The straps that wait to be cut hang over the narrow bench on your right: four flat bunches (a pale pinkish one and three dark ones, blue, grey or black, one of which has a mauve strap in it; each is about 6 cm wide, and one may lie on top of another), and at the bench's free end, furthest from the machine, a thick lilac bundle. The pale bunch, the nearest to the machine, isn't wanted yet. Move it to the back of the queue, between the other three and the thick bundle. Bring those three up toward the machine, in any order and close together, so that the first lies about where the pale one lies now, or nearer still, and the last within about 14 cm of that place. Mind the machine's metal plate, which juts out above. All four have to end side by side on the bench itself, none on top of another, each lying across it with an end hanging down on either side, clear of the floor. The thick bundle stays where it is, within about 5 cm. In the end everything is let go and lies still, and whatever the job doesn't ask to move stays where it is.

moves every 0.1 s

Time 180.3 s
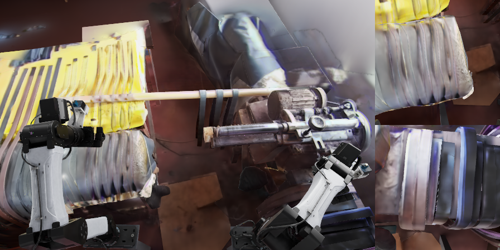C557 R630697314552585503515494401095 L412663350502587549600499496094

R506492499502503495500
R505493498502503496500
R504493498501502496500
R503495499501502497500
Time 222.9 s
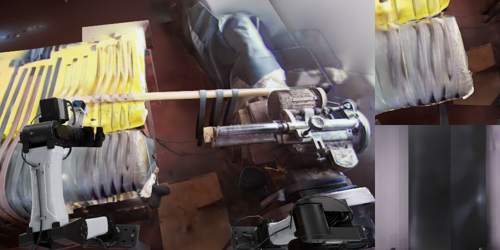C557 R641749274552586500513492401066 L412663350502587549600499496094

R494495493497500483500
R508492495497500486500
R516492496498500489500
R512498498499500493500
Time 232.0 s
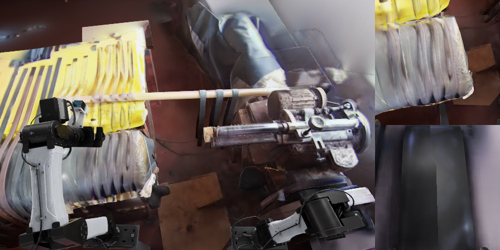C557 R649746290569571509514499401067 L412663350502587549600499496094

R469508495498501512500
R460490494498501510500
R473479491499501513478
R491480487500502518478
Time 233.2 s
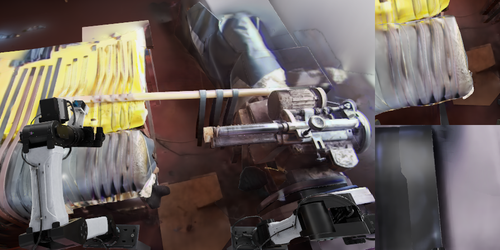C557 R655740283545589507509503400002 L412663350502587549600499496094

R494508494500498511500
R495507493500498510500
R495507493500498510500
R494507494499498510500
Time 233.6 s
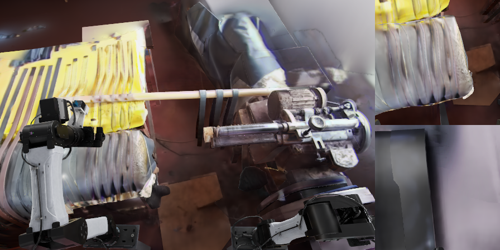C557 R658740281540591507509503400000 L412663350502587549600499496094

R492507495499498509500
R489507497499498508500
R488507497500498508500
R488506497500499507500
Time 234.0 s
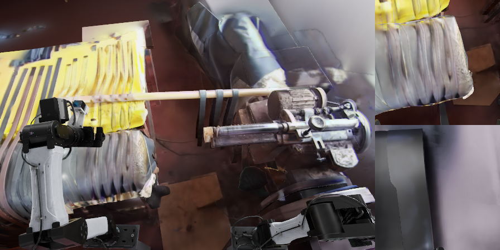C557 R658741281538592507509503401000 L412663350502587549600499496094

R489506498500499506500
R489505498499499506500
R491504498499499505500
R493503499500499504500
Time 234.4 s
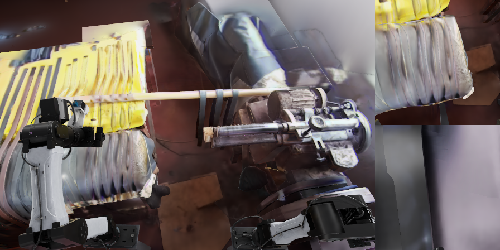C557 R656741281534594507510503401000 L412663350502587549600499496094

R496502499
hold
hold
hold
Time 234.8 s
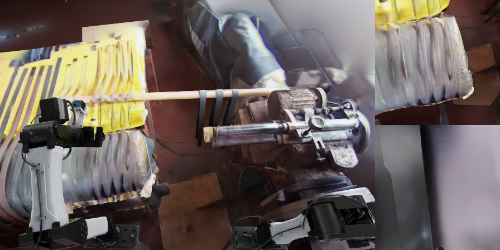C557 R655742280533594507510503401000 L412663350502587549600499496094

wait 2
R504508500
R507516500502499500500
R508520500
R510519501503499499500
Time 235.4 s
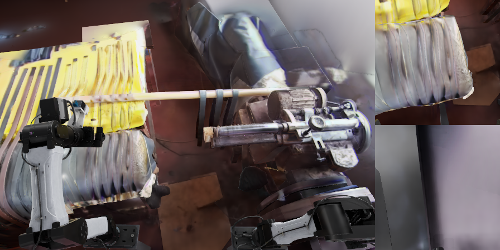C557 R655748280529595508511505401000 L412663350502587549600499496094

R511513502503499497500
R511511503504500497500
R508505512508498497500
R505501521511497498500
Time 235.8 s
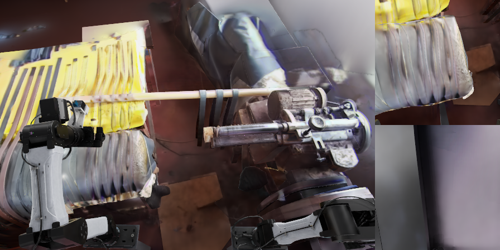C557 R656751282529595513512510401000 L412663350502587549600499496094

R503499520510497498500
R501499521509498499500
R500499525510497499500
R500499526510497500500
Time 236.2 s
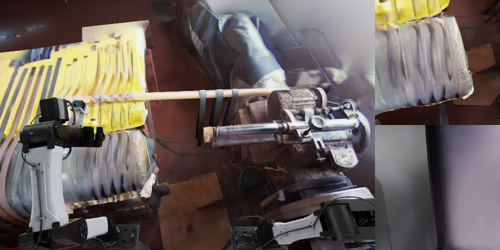C557 R657751283529594515512512401000 L412663350502587549600499496094

R499499530512497500500
R499498533513497500500
R499498534513496500500
R499498534513496499500
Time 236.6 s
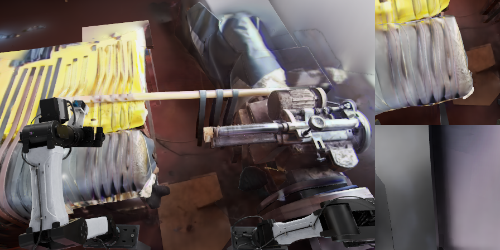C557 R656751284529594517511515402000 L412663350502587549600499496094

R499498535513495499500
R499498536512495499500
R500498537513495499500
R500498537512495499500
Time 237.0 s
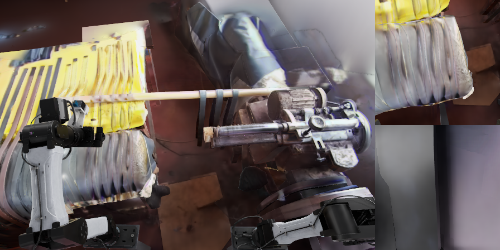C557 R656751286528594519511517402000 L412663350502587549600499496094

R500498534512495499500
R500498532511495499500
R500498531511495499500
R500498530511495499500
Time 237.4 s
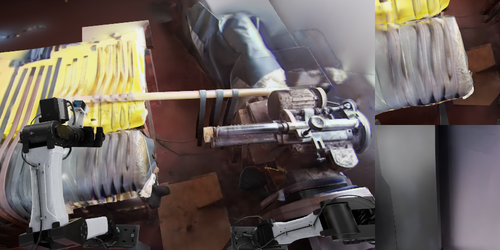C557 R656751287528594520511517402000 L412663350502587549600499496094

R500498530511495499500
R500498530511495499500
R500498530511495499500
R500498530511495499500
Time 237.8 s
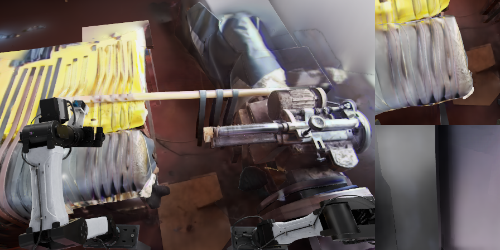C557 R656751287528594520511517402000 L412663350502587549600499496094

R500498530511495499500
R500498530511495499500
R500498530511495499500
R499497535512494499500
R498496540514493499500
R500496525509496498500
R502495509503498498500
R502495504502499498500
